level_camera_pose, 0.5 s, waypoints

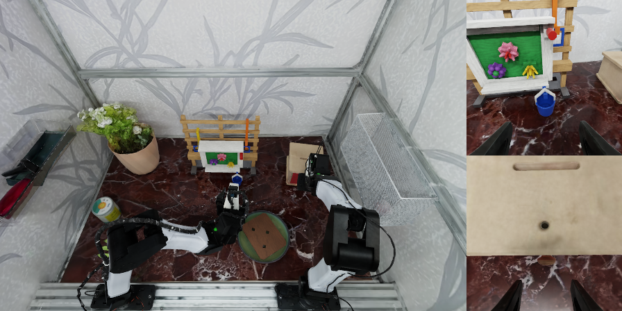R 296 806 507, 9 84 54, 98 0 -17, 47. L -6 755 434, 12 16 98, 99 3 -13, 67. Camera 898, -1 78 63, 100 1 0
R574702377509584554598500483047 L499689358512516598599503487067

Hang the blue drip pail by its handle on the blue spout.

L499688358513515598599502486067
